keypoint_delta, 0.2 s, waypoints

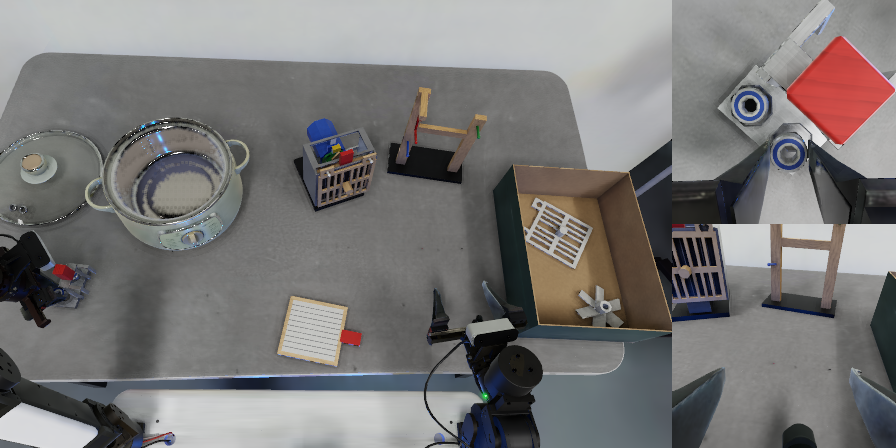R 268 750 223, -15 28 95, 99 2 15, 87. L -472 819 231, 20 97 17, 63 1 -78, 27. Camera 852, 5 90 43, 100 -6 0

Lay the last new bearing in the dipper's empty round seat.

R500500500 L502499500484500521518501478
